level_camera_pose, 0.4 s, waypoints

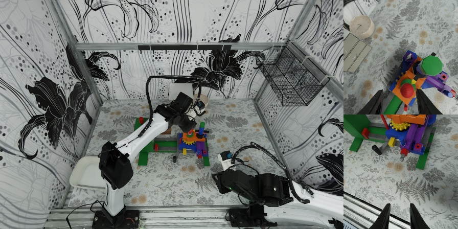R 193 704 253, -36 75 55, 93 22 30, 30. L 91 653 495, 46 78 41, 53 12 -84, 45. Camera 884, 0 77 64, 100 0 0
R548676313464575555593522530030 L523663374546578541553512416045

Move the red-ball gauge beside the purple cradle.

R556671314477570568595500532029 L520669370542588523547501412046
